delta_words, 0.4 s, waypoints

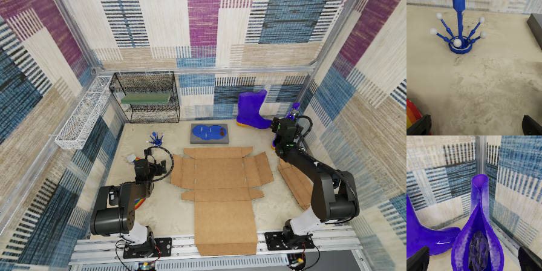R 422 632 604, 49 19 85, 86 3 -51, 91. L -266 819 483, 3 49 87, 100 -9 1, 93. Camera 878, -1 77 63, 100 1 0

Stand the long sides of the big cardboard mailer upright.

R left 21 down 21 near 47 tipnear 5 cw 1 open 1 L right 0
